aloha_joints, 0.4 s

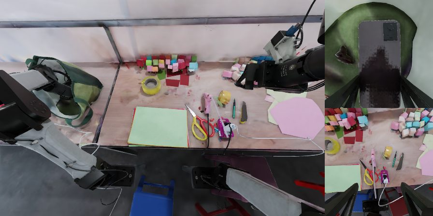R joints -14 78 94 -80 -5 -8, 284 -290 297, 45 -3 -89, -9 -100 -1, 92. L joints 38 128 97 -43 10 31, 403 509 36, 33 3 -94, 9 -100 0, 77. Camera 56 -1 556, 47 2 -88, 2 -100 -1
[0.669, 2.226, 1.687, -0.746, 0.181, 0.548, 0.84, -0.249, 1.359, 1.632, -1.389, -0.079, -0.144, 1.00]

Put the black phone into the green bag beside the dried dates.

[0.667, 2.264, 1.712, -0.714, 0.165, 0.534, 0.40, -0.249, 1.359, 1.632, -1.389, -0.079, -0.144, 1.00]
